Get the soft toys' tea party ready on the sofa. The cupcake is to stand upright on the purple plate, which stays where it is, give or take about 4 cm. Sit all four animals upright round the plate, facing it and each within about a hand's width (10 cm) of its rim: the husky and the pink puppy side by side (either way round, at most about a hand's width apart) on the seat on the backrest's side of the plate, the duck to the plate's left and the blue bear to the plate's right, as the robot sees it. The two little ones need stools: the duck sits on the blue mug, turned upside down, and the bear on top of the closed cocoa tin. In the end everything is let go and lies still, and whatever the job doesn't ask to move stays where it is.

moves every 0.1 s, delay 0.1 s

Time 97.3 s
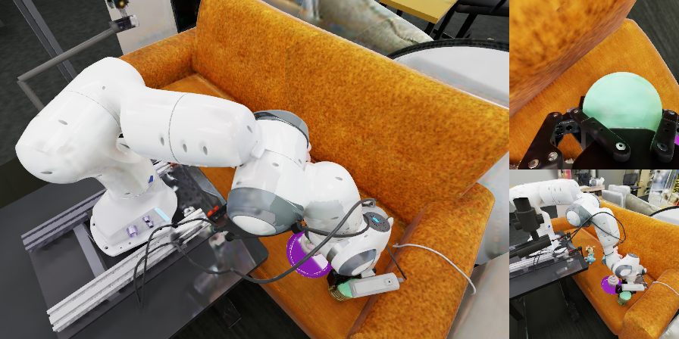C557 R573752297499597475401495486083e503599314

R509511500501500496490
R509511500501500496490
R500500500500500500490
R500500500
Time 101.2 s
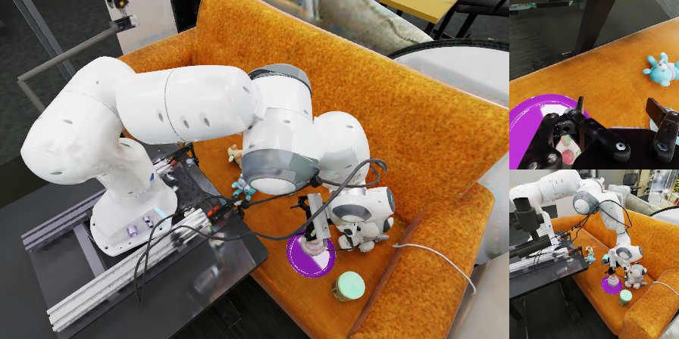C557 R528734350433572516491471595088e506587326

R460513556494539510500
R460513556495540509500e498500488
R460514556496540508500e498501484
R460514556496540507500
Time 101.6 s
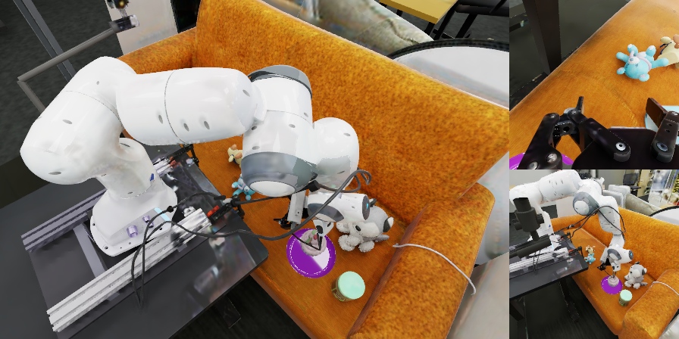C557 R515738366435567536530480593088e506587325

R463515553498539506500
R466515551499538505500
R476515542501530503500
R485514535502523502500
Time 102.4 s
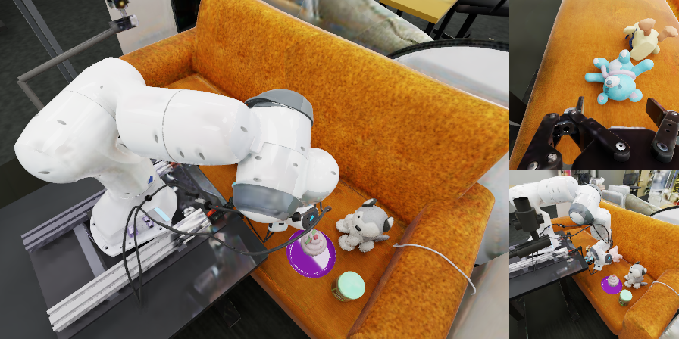C557 R497747384454566560572489569088e505593317

R511498511503505499500
R510498510503504499500
R508500508502504499500
R505501505502502499500
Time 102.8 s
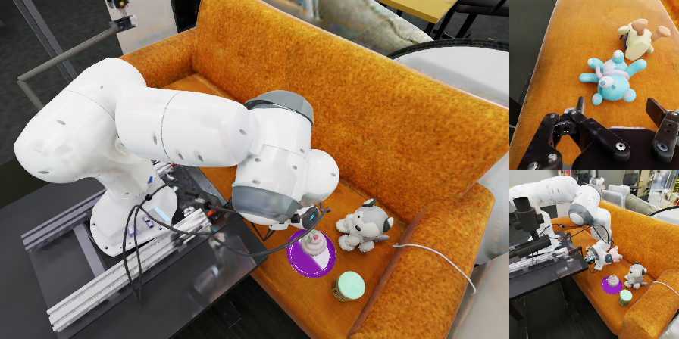C557 R499746386456565562574487566088e504594316

R503502503
R501502502
R502503501
R501502500
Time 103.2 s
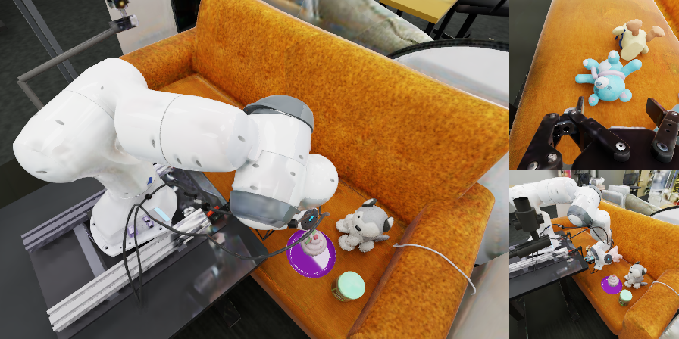C557 R499746387457564563575487565088e504594315

hold
hold
hold
hold
R495507506
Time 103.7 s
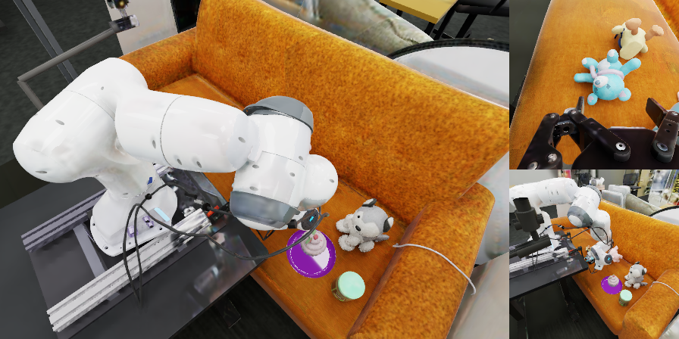C557 R500747387457565563575486564088e504595315

R490514513
R485521521
R483527525
R483528526
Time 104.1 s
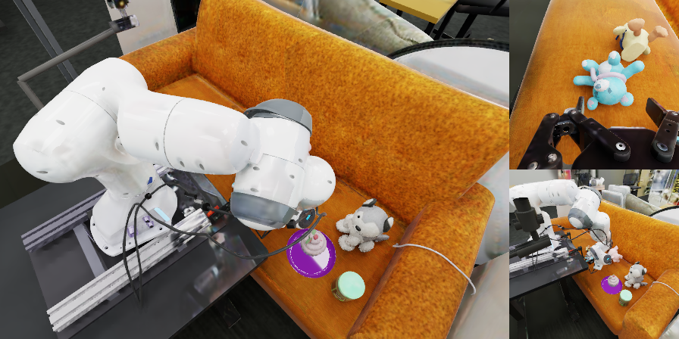C557 R496750392457564563575486565088e504599317

R485527524
R490522519e500520520
R494518514e500515518
R498512509
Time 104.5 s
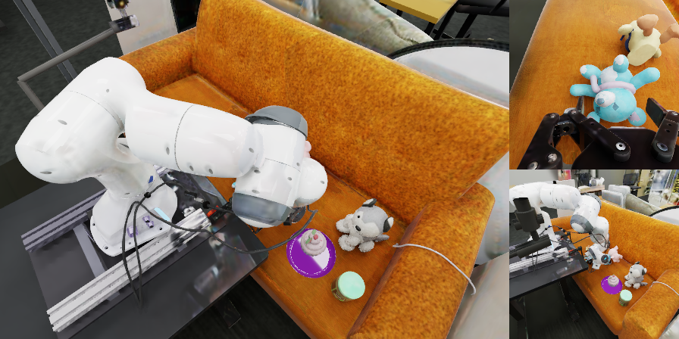C557 R492756398456564563574486565088e504606320

R500508505
R501505501499500499493
R501503499499500499493
R501502499499500499494
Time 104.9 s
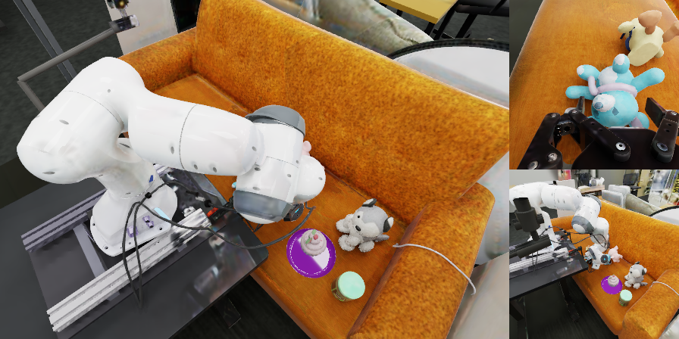C557 R491758400457564563574486566083e504608323

hold
hold
hold
hold
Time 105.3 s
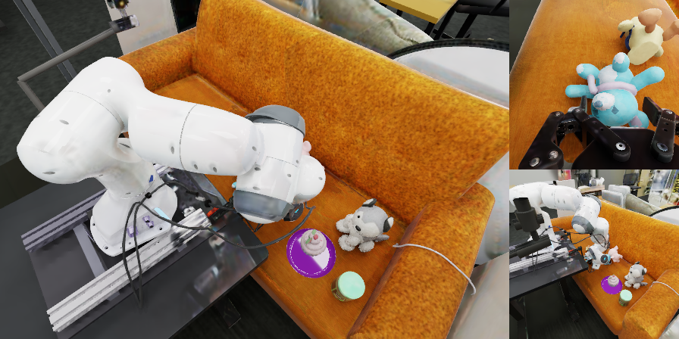C557 R492759399457565563574485565080e504608323

hold
hold
hold
R500500498500500500460
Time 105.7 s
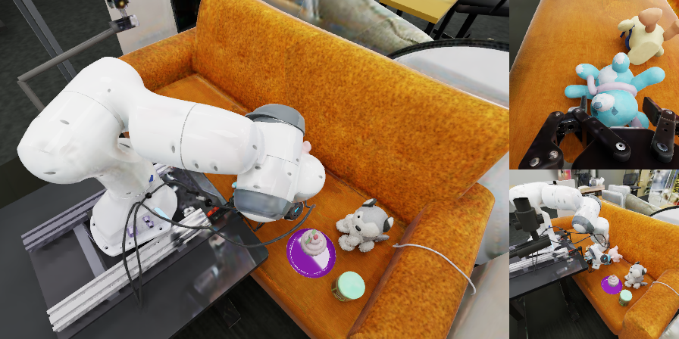C557 R491759400457565563574485565080e504608324

R500500498500500500460
R500500499500500500460
R500499499500500500460
R499499499500500500460
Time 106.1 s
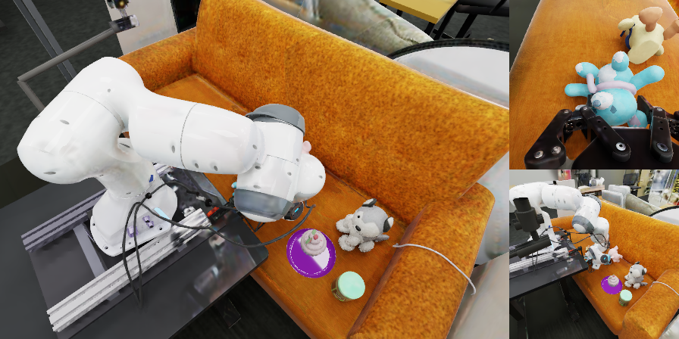C557 R492759400458565563574485565063e504608324

R498500499500499500460
R498500499500499500460
R498500499500499500460
hold
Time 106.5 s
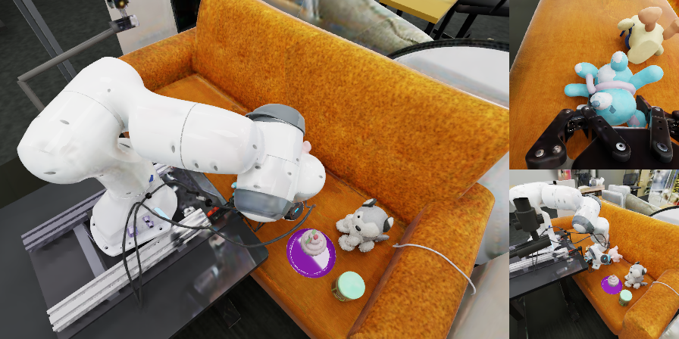C557 R492759399457565563574485565062e504607324

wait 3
R498494499
R498488499
R498475499
R498463499
R499465500e505466498
R500470501e504472498
R499479500
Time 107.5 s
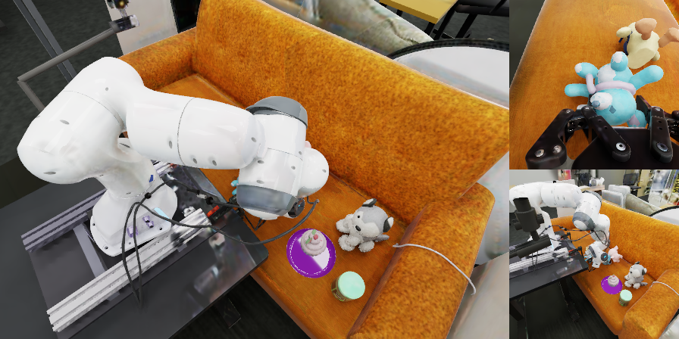C557 R492754399457566562574486566062e505603324

R497486501
R496490502
R497491502
R499492502
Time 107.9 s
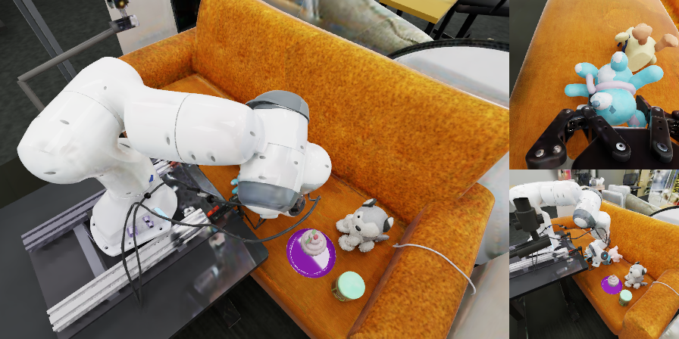C557 R491751399457565562574486566062e505600324

R501493501
R502496501
R502498500
hold
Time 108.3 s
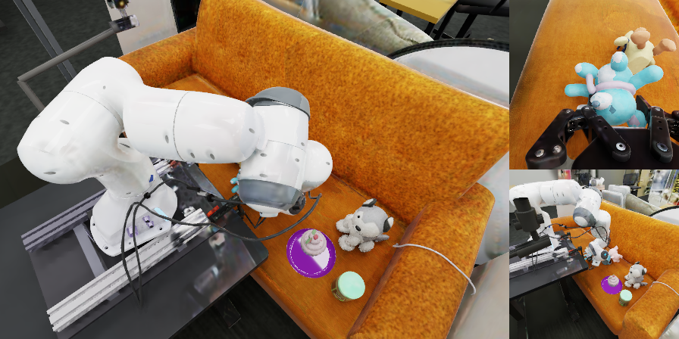C557 R491749399457565562573486567062e506598324

hold
hold
R502493498497503500490
R504485495494504499490
R514475482488506497490
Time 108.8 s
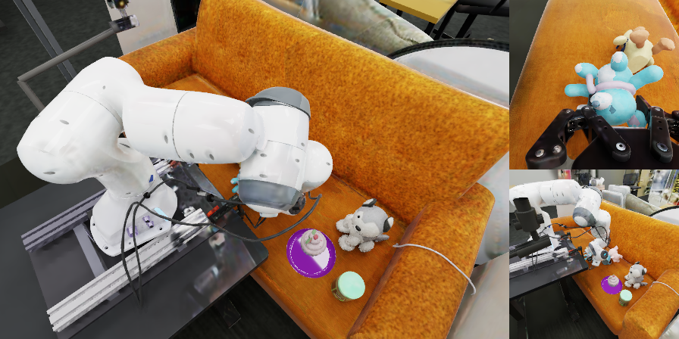C557 R492749399459567562575486565062e506595323

R524466469483507496490
R535462455478509495490
R542460446476509495490
R544462440475509495490
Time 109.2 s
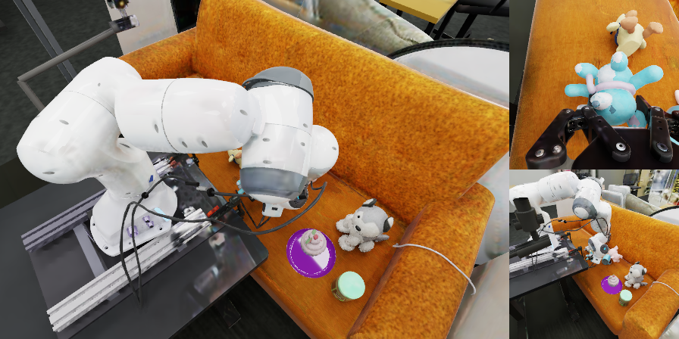C557 R500742390467577554579491561062e506586324

R545465437474509495490
R545469437474509495490
R546471439474509495490
R548473440475509495490
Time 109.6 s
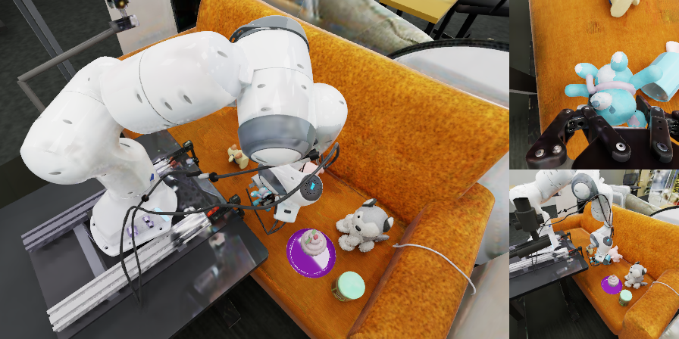C557 R514733371477590537584499554062e504568330

R550475441476509494490
R551476441476510494490
R551478441477510494490
R553481442477510494490
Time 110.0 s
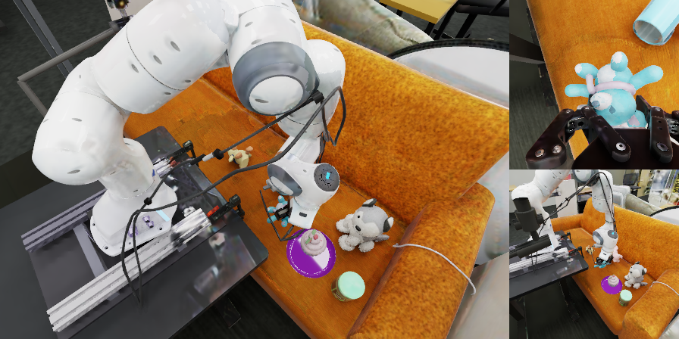C557 R528726351486598516589506544062e500558343

R555483443478509494490
R556486444478508495490
R557488444478508496490
R558492443477509496490
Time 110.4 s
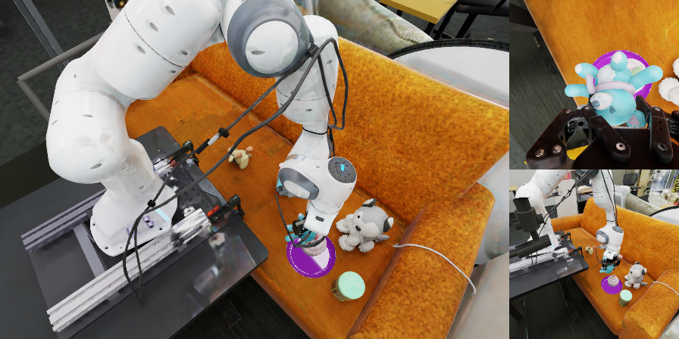C557 R542720331494600494594508533062e498557355

R559496442476509495490
R559500441475508495490
R560503441475508495490
R560507442474508495490
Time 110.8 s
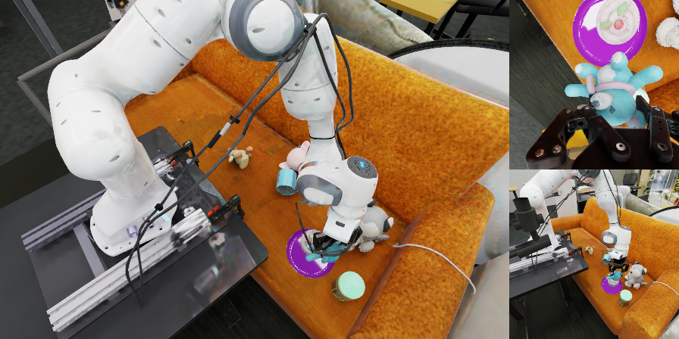C557 R558715310499595470598507518062e497567366

R560510444473508495490
R554518452472508495490
R549525460472507495490
R537531477478504497490
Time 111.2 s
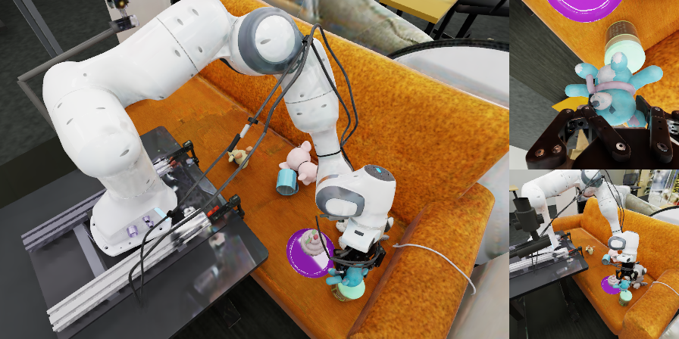C557 R569715294499588452600504506062e498582372

R527534490484500499490
R519526499490498500490e499540496
R515515502494498501490e501522494
R514505504496498501490
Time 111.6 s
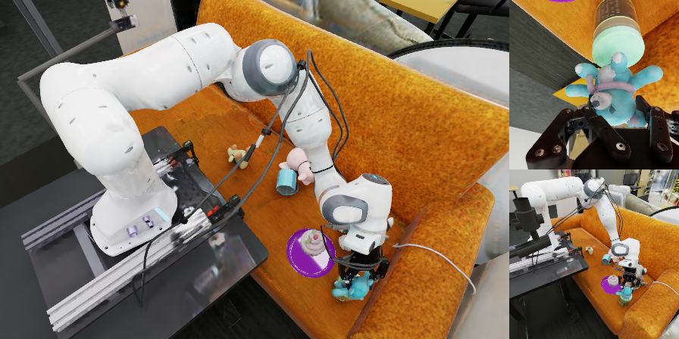C557 R574724289500580440600502502062e497598375

R514501505
R513500504
R511501504
R508502504
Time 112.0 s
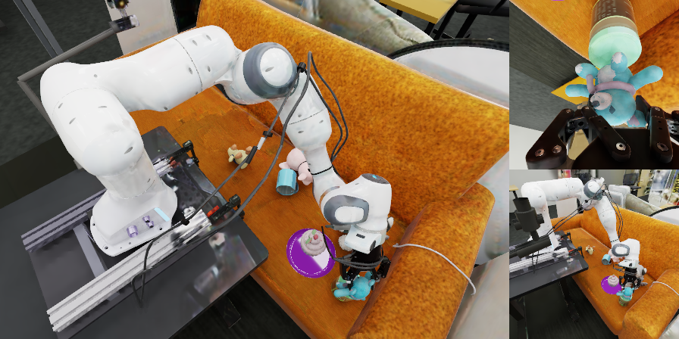C557 R575724290500579439600502503062e497600374

R505503503
R503503501
R501502500
hold
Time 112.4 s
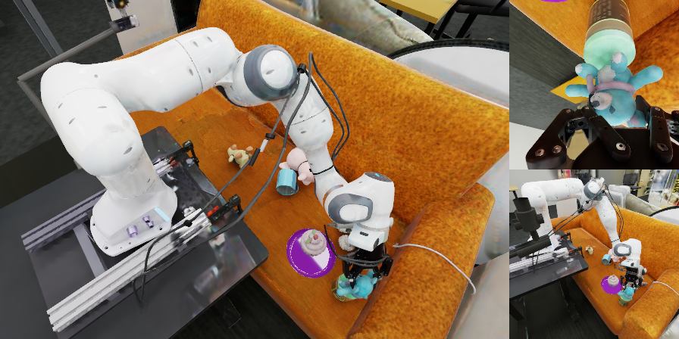C557 R577724291500579438600503504062e497600373

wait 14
R499501503
R499504505
R498506507501501499490
R498507507e502497497
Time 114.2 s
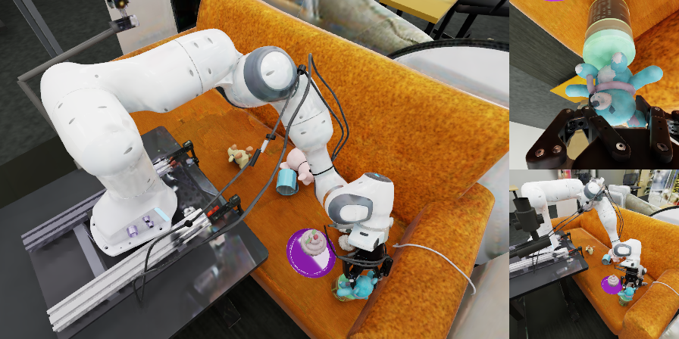C557 R578725291500578438600503504062e497601373

R498509505e503499495
R499511504
R500511502
R501512501
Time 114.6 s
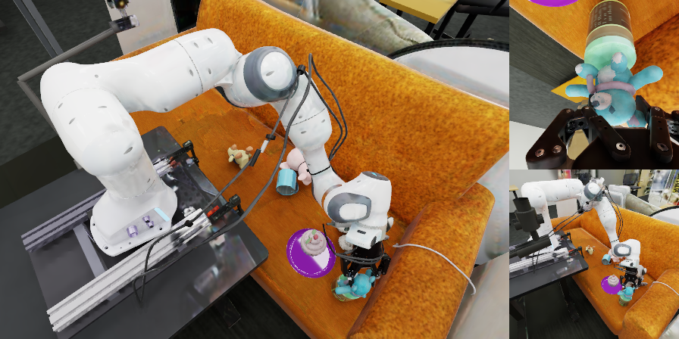C557 R577726292500578437600503503062e497601374

R502514500
R503514499e507502486
R503513499e506502487
R503511499
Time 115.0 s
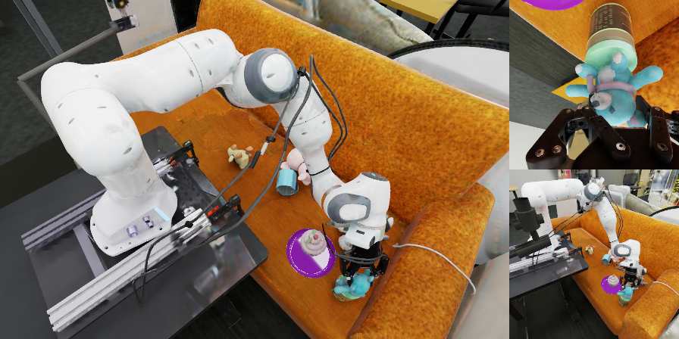C557 R576727292499578437600503503062e497601373

R503509500
R503508501
R502508502
R502508502
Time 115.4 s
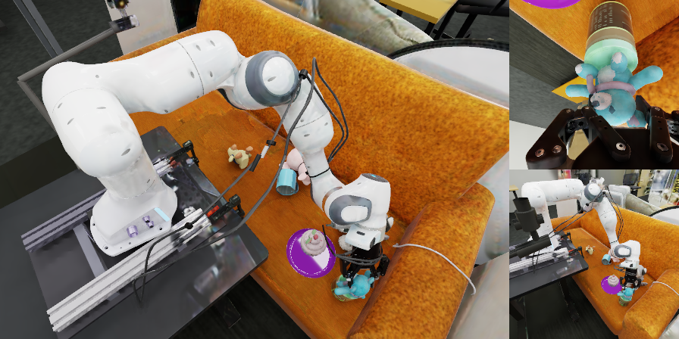C557 R577728292499578437600503503062e498601371

R500500500500500500490
hold
hold
hold
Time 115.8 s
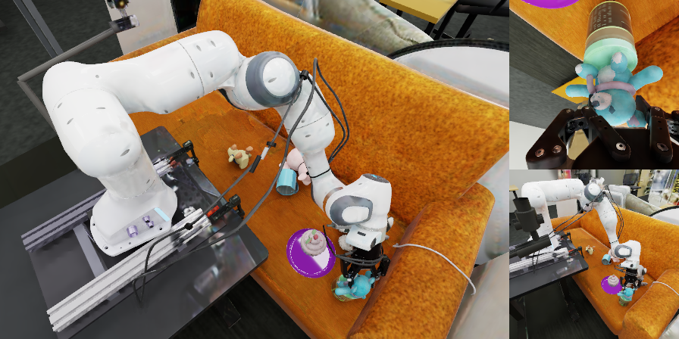C557 R577728291499578437600503503062e498601371

R500500500500500500526
R500500500500500500526
R500500500500500500526
R500500500500500500519
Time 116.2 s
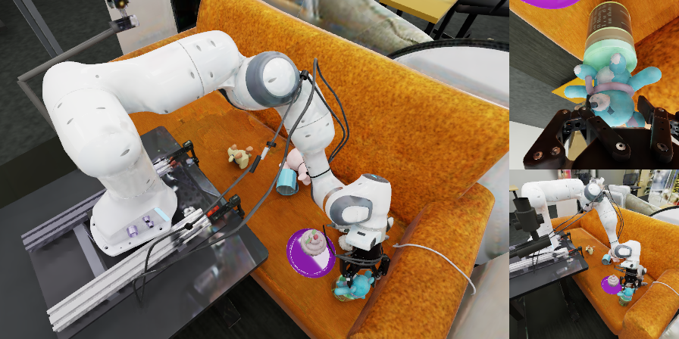C557 R577728292499578438600503503077e498601371

R500499499500500500510
R501498499
R501498498
R501498498
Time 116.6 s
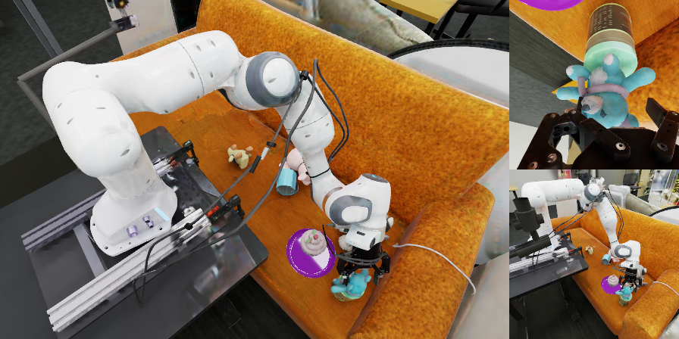C557 R577728292499578438600503503087e498601371

R501498499
R501498499
R501498499
hold
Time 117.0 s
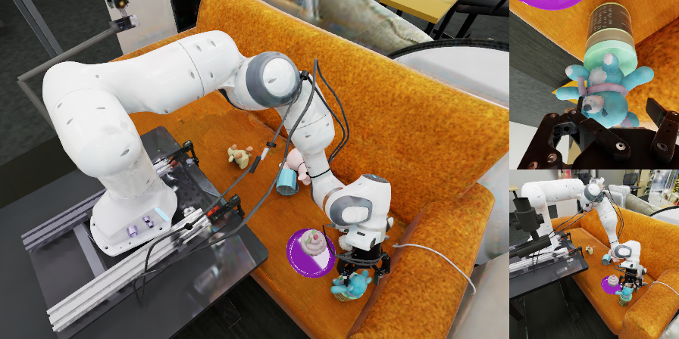C557 R577728292499578438600503502087e498601371

R500491506
R500484512
R499467526500499501500
R496453537499498503500
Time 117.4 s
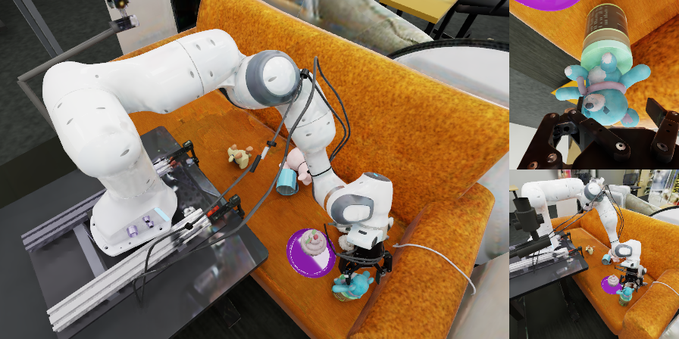C557 R579726293500579438600502503087e498599372

R487455545500491515500
R478464549500484526500
R470478551501478534500
R467489552503475537500e494469508
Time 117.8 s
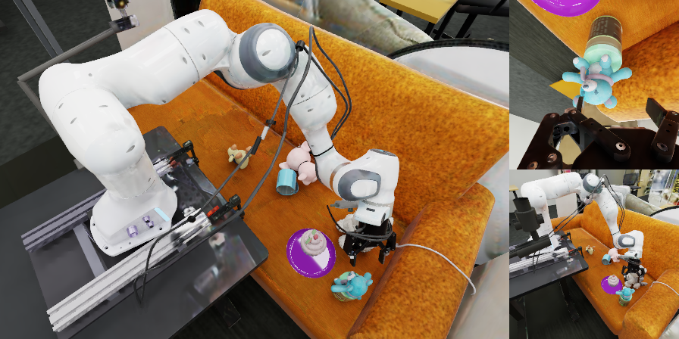C557 R579715306497578437598514513087e496590377

R464498554504474538500e495476506
R465502556504473537500
R466505558504472536500
R467506560504472535500
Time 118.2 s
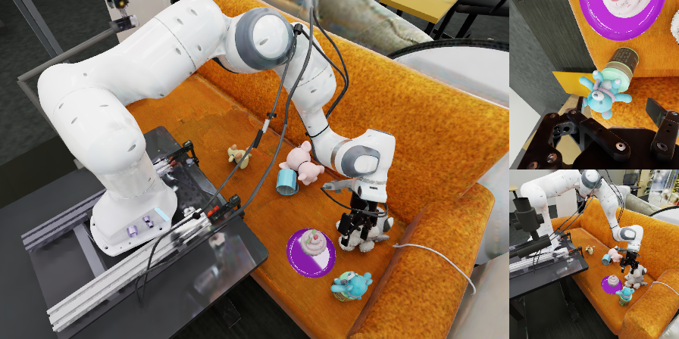C557 R572714322487577437581545538087e494583380

R466508561503471534500
R466510561503470534500
R466511561502470533500
R465512560502469532500
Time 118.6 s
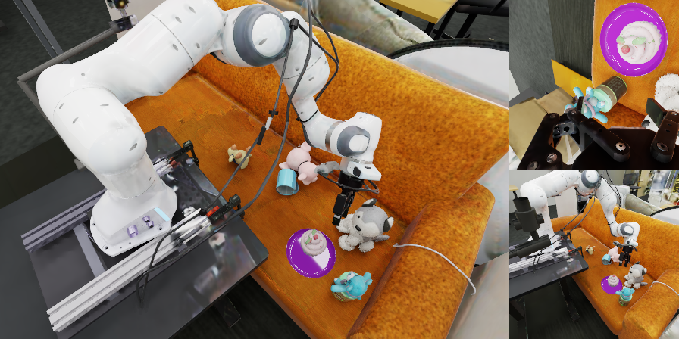C557 R563716343481574435544565562087e491582384

R465513560502469531500
R465515560502469530500
R464516560501468529500
R465518560501468528500
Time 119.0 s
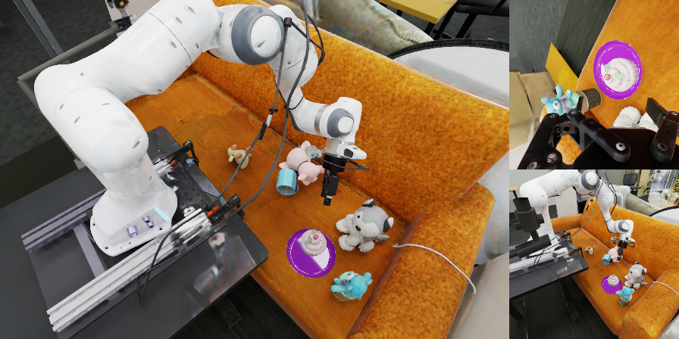C557 R556719360482572433509569572087e488583388

R464521560500467526500
R464524559500466525500
R464527558499465524500e483525518
R464529558498465523500e482527518
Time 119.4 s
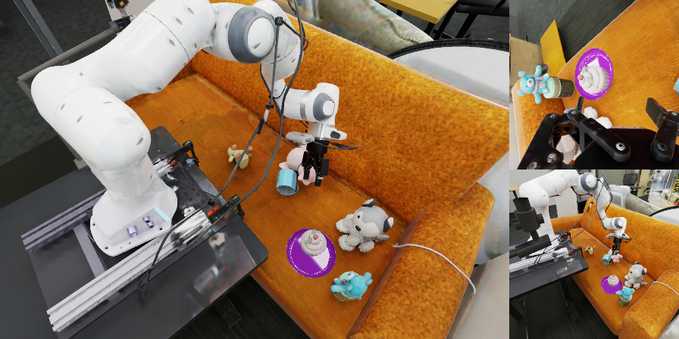C557 R546724383490571430464563569087e483586394

R464530558498465521500
R465532558498465520500
R465534556497464518500
R465536554496464516500
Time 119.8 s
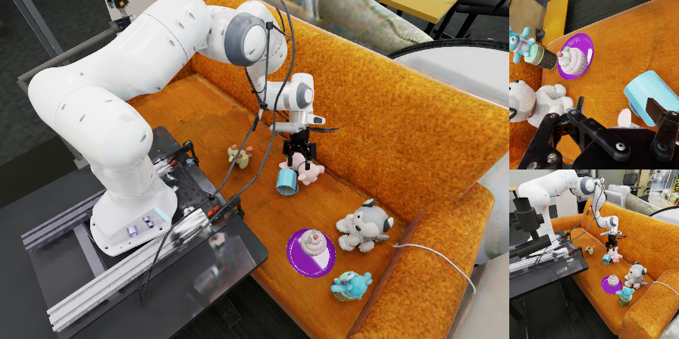C557 R539729400501572430435553554087e478590398

R468540547495464513500
R471543541494465511500
R481543522494471509500
R489543506495477507500
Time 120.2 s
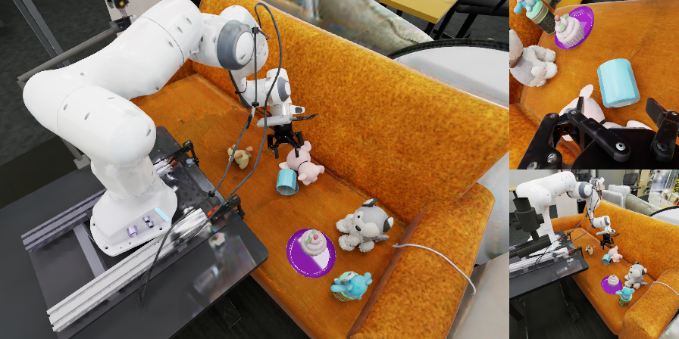C557 R530737418518570431414545523087e471597403

R496535495497485505500
R499526492498491503500
R499518493498494503500
R497513496499496502500
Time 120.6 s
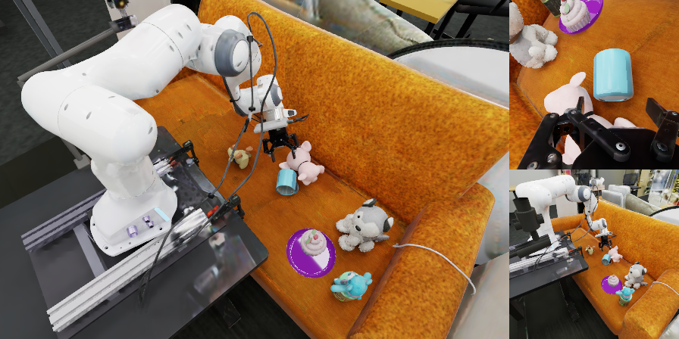C557 R530743418524570432411544514087e468602404

R495513497499497502500
R494513496499497502500
R494512495499498502500
R495509497
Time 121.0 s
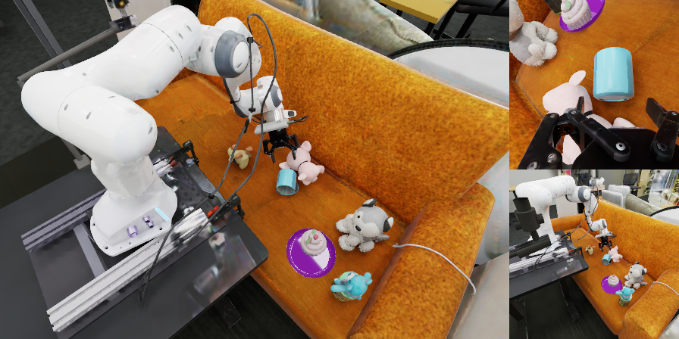C557 R530744417524570433410543512087e468603404

R497505499
hold
R499499502
R499498501
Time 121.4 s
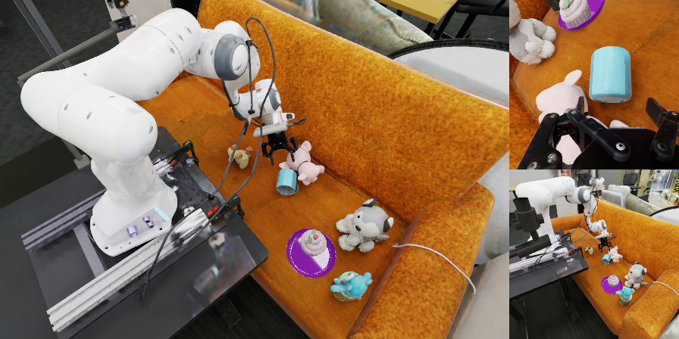C557 R529746416525570433410542510087e468605404

hold
hold
hold
hold
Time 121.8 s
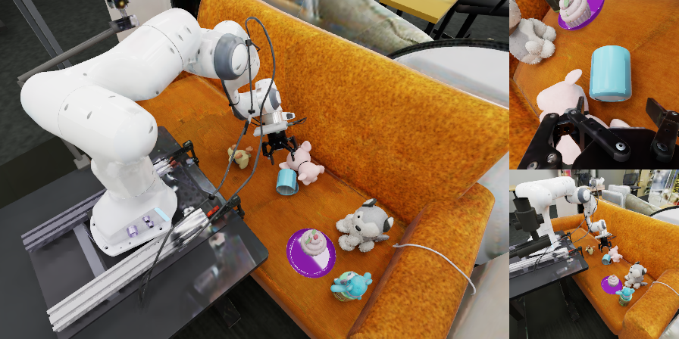C557 R529746417525570433410542511087e467605404

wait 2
R502506491
R505513483501501500500
R507522475
R509529470502502500500
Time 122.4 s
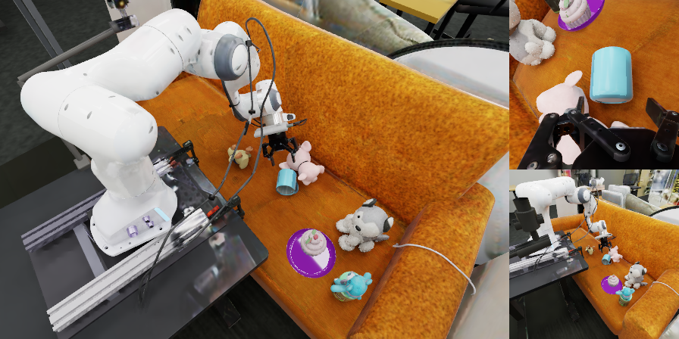C557 R530747415525569432410542511087e468606404

R509531470
R509530473
R507524481
R507520488
